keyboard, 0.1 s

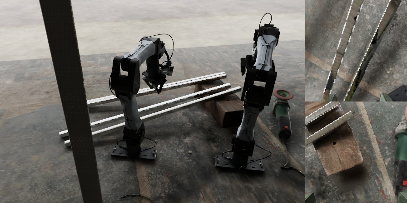R 457 529 1072, 9 88 46, 99 -2 -16, 92. L 13 626 1103, 9 99 13, 64 4 -76, 50. Camera 836, 0 53 85, 100 0 0

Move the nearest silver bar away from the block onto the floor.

L> d4 f14 s2 k2 e4 j1
